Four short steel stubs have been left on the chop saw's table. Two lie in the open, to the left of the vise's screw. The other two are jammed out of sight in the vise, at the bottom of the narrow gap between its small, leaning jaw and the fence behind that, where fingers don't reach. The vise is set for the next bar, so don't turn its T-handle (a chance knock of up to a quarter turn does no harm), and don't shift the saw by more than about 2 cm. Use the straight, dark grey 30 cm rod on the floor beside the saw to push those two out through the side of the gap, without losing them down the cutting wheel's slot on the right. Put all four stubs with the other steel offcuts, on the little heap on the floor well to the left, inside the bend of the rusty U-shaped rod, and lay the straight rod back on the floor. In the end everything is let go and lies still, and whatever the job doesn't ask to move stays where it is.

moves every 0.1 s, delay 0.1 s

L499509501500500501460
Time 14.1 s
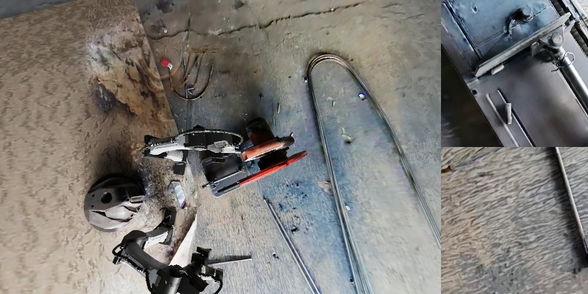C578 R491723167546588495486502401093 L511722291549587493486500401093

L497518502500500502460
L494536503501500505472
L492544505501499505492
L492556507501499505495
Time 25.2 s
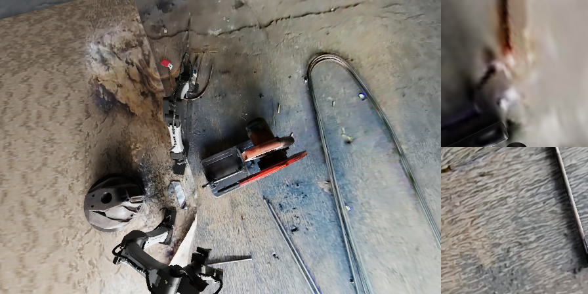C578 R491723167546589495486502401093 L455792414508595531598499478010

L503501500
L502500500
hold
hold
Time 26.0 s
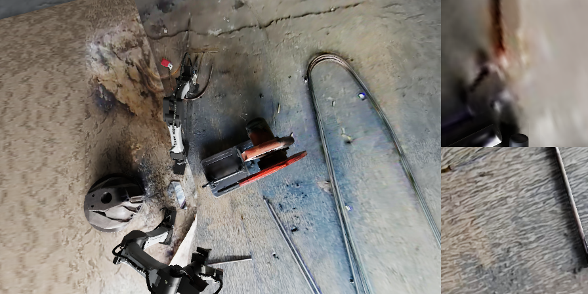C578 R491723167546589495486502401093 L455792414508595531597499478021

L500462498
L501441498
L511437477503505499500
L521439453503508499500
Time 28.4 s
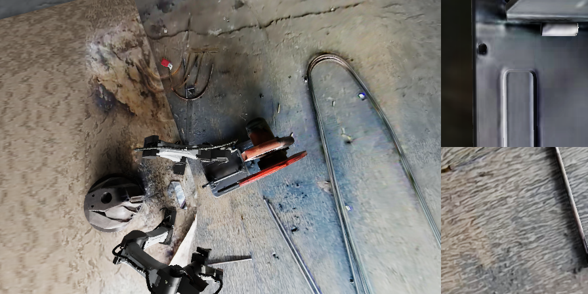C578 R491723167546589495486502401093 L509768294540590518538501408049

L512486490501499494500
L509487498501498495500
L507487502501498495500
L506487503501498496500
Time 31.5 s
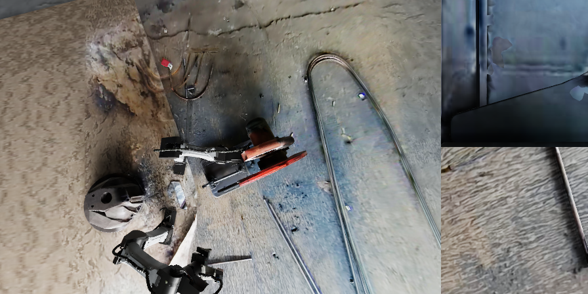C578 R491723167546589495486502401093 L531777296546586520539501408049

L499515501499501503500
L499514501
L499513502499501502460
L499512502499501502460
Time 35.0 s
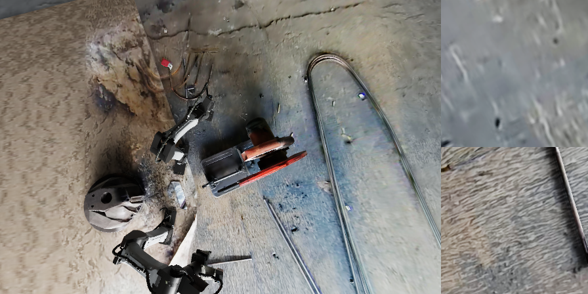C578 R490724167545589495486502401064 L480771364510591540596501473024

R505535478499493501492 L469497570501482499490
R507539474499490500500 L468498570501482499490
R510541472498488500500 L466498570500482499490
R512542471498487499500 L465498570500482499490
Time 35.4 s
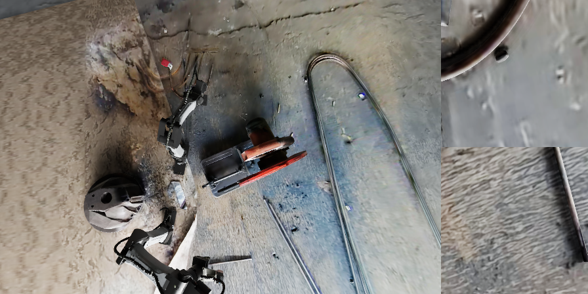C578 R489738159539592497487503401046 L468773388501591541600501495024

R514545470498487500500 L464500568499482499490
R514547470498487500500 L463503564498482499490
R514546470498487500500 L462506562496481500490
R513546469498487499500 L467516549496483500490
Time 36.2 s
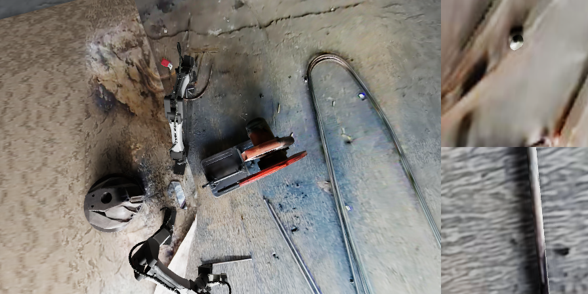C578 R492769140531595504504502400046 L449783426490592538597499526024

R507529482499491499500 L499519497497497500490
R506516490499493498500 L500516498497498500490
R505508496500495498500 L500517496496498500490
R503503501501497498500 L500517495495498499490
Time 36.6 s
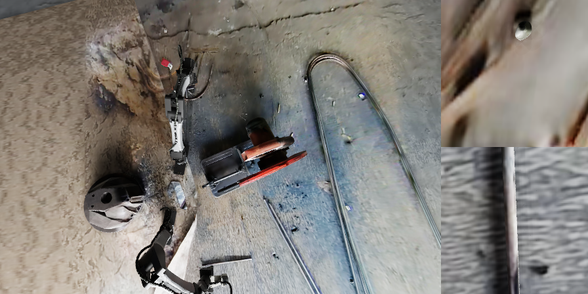C578 R493777134530595504511500401046 L448788426490593535596500527024

R502503503502498499500 L501517495495498499490
R501503503 L501513496496498499490
R500503504 L501508496497498499490
R500503503 L501503497
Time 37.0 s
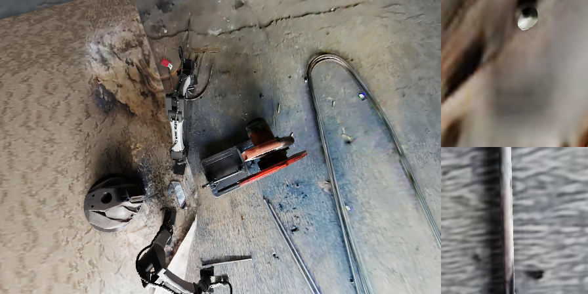C578 R494777134532595503512500401046 L448792425490594532596501527024

R500503503 L501502497
R499503502 L501502497
R499502501 L501502498
L501502498
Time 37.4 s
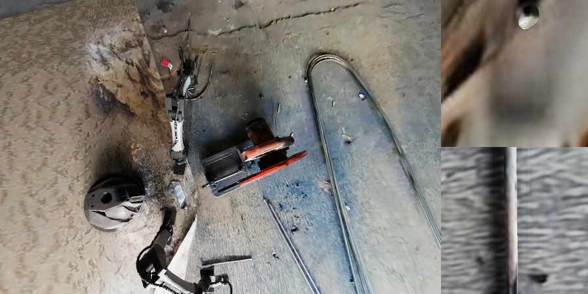C578 R494778134532595505513501401046 L448792425490594532596501528024

L501502498
hold
hold
hold
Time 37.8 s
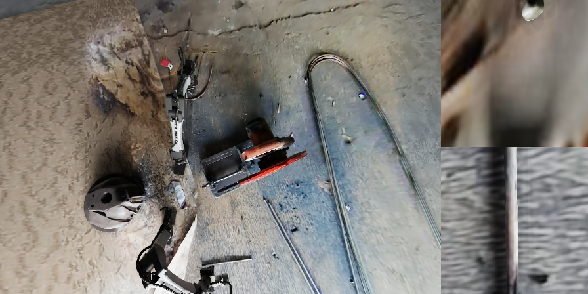C578 R494778134532595505513501401046 L448793424490595531596501529024

hold
hold
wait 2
L500500500500501500514
L500500500500501500513
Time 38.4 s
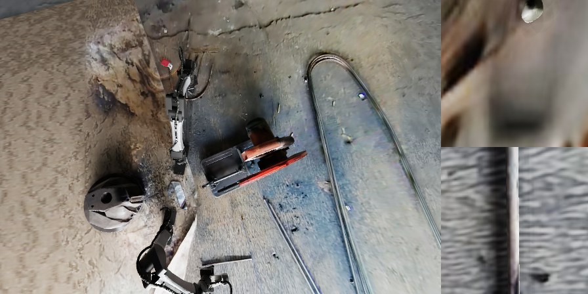C578 R494778134531595506513502401046 L448793425490595531596500529024

L500500500500501500512
hold
hold
hold
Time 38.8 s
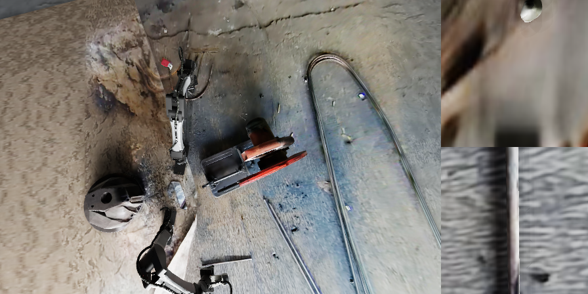C578 R494778134531595506513502401046 L449793425491595531596500529036

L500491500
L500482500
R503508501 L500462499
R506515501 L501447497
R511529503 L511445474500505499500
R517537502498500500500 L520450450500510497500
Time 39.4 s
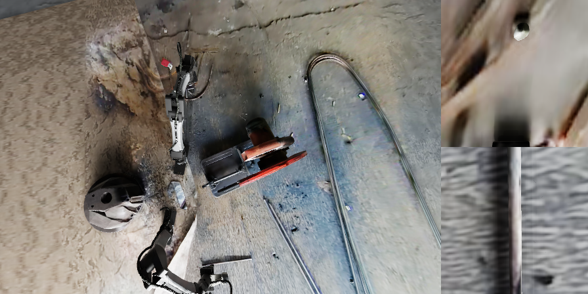C578 R494781135530595507513503401046 L449783426491594533596499529036

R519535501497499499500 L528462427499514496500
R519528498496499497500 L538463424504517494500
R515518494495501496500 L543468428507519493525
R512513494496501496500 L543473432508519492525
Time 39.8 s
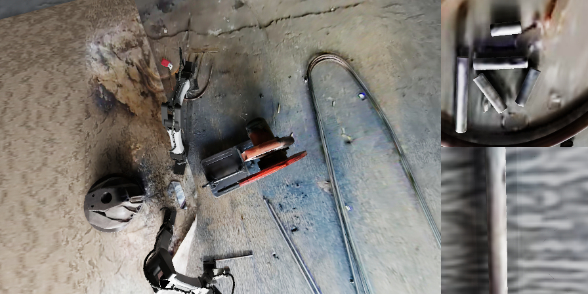C578 R496793137528595509514505401046 L456774403497596529599498517042

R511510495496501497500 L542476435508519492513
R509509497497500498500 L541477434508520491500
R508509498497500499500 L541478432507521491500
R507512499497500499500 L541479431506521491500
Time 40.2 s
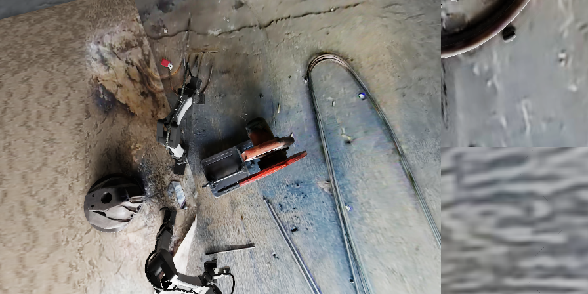C578 R497796136530595507513503401046 L468768379510594532600491496061

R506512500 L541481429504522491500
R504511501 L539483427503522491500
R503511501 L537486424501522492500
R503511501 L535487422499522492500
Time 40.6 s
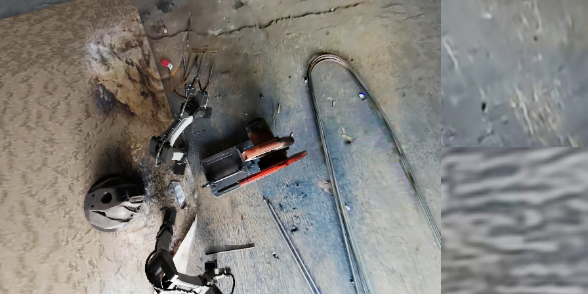C578 R498796135532595506513502401046 L482762357526591532594483471061

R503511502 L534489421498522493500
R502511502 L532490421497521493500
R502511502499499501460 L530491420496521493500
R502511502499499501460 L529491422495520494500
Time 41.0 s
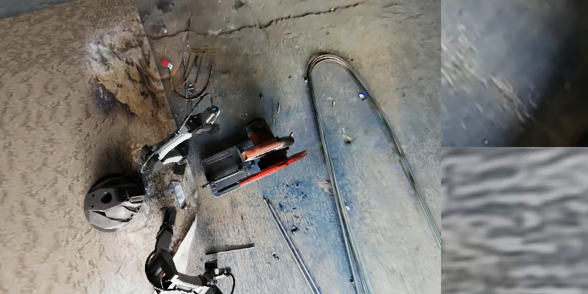C578 R499796134532594505513501401036 L495757332541588523581477446061

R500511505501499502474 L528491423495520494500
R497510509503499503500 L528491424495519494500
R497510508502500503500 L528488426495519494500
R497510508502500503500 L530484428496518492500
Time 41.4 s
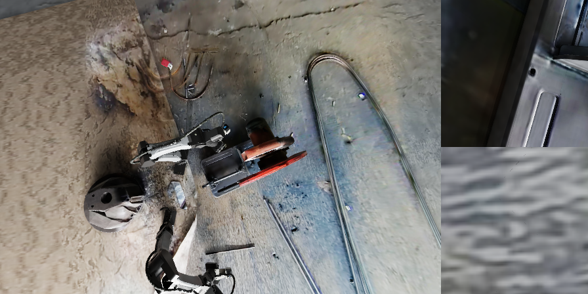C578 R500796133534594503513499401000 L506756305548587505561471426061

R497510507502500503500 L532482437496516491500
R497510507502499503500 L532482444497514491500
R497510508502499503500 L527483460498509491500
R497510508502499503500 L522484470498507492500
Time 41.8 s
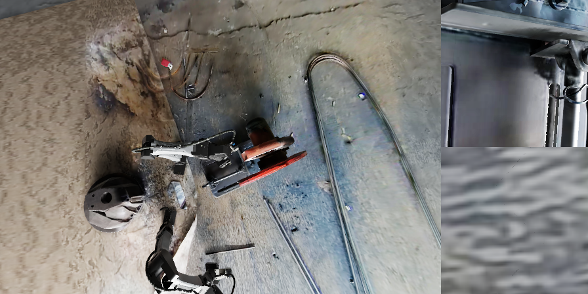C578 R500796133534594503512499401000 L514753284550586490542466416061

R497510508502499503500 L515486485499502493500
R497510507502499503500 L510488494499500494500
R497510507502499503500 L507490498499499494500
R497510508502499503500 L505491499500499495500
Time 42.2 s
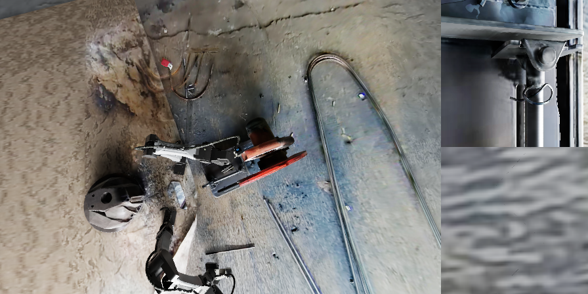C578 R500796133534594503512499401000 L517752278551585486537464414061

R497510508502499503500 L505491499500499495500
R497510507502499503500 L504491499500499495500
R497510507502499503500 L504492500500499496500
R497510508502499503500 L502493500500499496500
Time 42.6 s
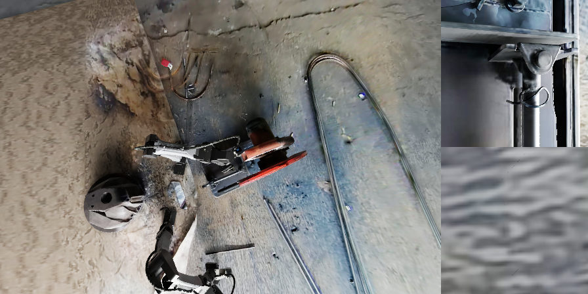C578 R500796133534594503512499401000 L518751278553584486537463415061

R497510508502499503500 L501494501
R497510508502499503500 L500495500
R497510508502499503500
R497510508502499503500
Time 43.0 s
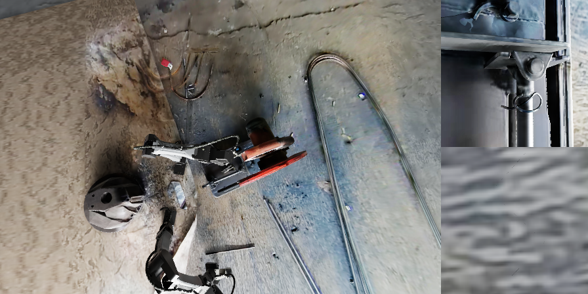C578 R500796133534594503512499401000 L519749278556582487536462415061

R497510508502499503500
R497510508502499503500
R497510507502499503500
R497510508502499503500
R497510508502499503500
R497510507502499503500
R497510508502499503500
R497510508502499503500
R497510508502499503500
R497501507502499503500
R497492508502499503500
R497475512502499503500
R498458515502499503500
R501456528
R506455536497500497500
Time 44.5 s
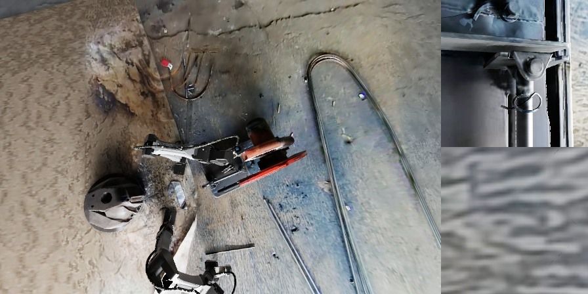C578 R498794138528596508514504401000 L519749278556582487536462415061

R506466536496501496540
R503479531498502498540
R501486513498504498531
R502487501497504498507
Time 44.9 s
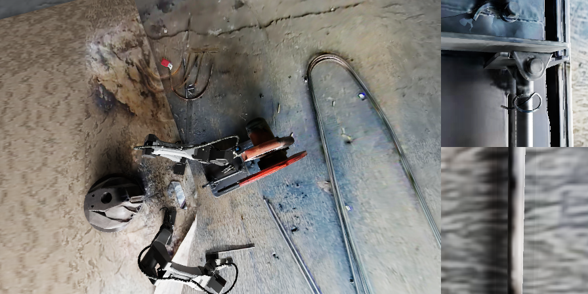C578 R500788151528596509517504401040 L519749278556582487536462415061

R503485496496503496500
R505483495496502495500
R505482495496501495500
R506482495496501495500
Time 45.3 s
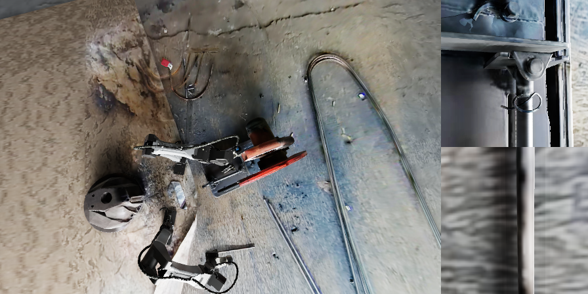C578 R499789151527596508514505401045 L519749278556582487536462415061

R505484495497500495500
R504489496498500497500
R504494497
R503496498
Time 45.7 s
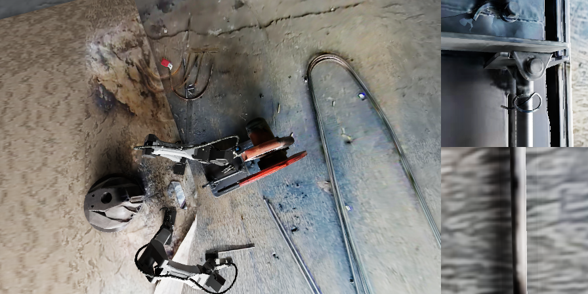C578 R499785151530595506514502401045 L519749278556582487536462415061

R503497498
hold
hold
hold
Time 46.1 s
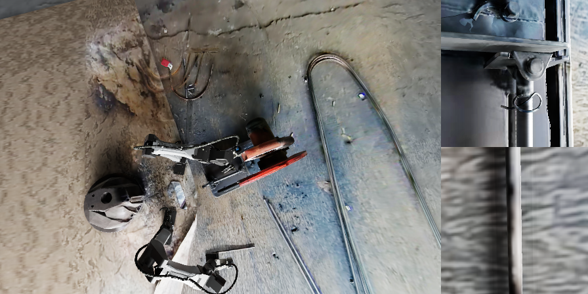C578 R500784150531595505514501401045 L519749278556582487536462415061

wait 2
R503508501
R507516503
R510525504
R511534505500499501500
R506535505
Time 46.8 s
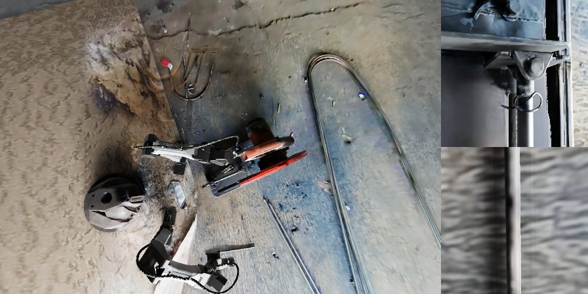C578 R503786151532595505515500401045 L519750278556582487536462415061

R503531503
R502524501
R501520501
R500520502
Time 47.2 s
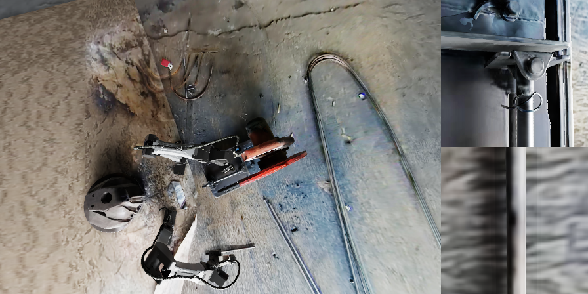C578 R504793151531595505515500401045 L519750278556582487536462415061

R498521503
R497518504
R497515504
R497512504
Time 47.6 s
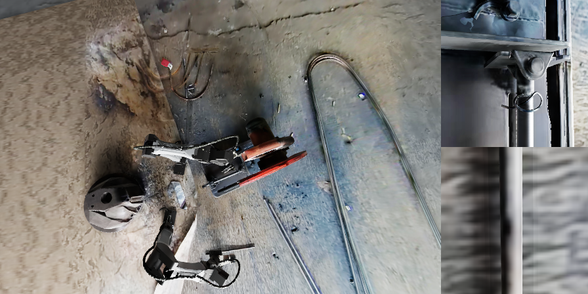C578 R505795151532595504515499401045 L519750278556582487536462415061

R497512504
R496512504
R495512505
R495511504502500502460
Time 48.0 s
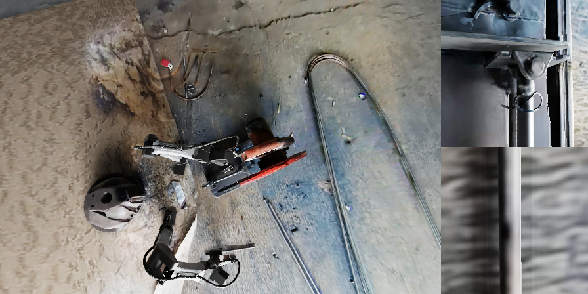C578 R505796151532595504515499401045 L519750278556582487536462415061

R496508503501500502460
R495508504502500502475
R495508503501500502490
R495508503501500502491
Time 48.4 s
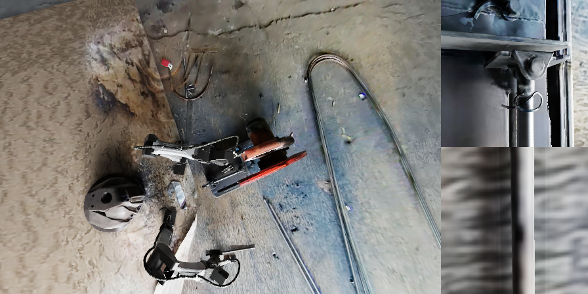C578 R505796151533594504515499401010 L519750278556582487536462415061

R495508503501500503491
R494508503
R495508503
R495508503
R495508503
R495508503
R495508503
R495508503
R495508503
R496499504501498502490
R498490506500496501490
R502470509499492499490
R506451512498488496490
R519434522494478490490
R532422526491470482490
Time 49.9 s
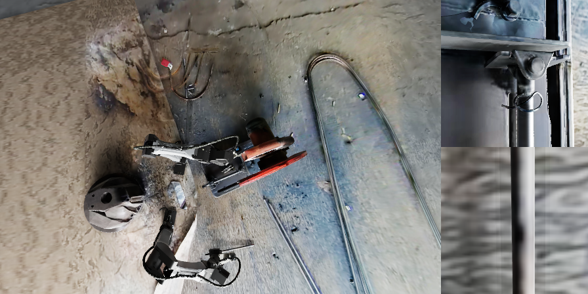C578 R504793154530595507521500402010 L519750278556582487536462415061

R544429532489464476490
R548441536489460475490
R549455538489458474490
R552460538489457473490
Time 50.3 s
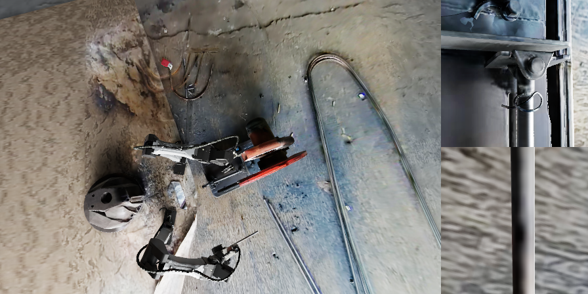C578 R514779164540591510551487415010 L519750278556582487536462415061

R557459537489457470490
R561460537489456469490
R561460539490456468490
R560460540490455468490
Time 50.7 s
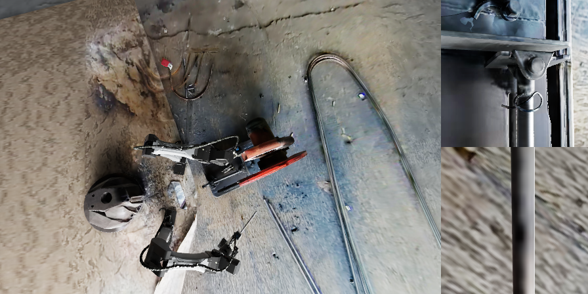C578 R526775175549584521576469443010 L519750278556582487536462415061

R559458541490455468490
R558457542491455468490
R556457544491454468490
R553459545491454468490
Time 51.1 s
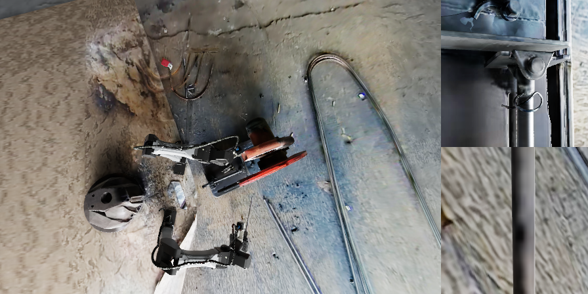C578 R541771187554576536584449482010 L519750278556582487536462415061

R553468546492457470490
R552478547493460473490
R543490539497471481490
R534499531499481487490
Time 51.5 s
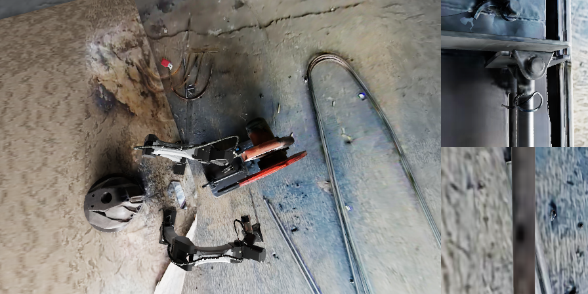C578 R559770199553568550570431518010 L519750278556582487536462415061

R523498521502489491490
R521494516503494492490
R518484511503495491490
R515475508504496490490
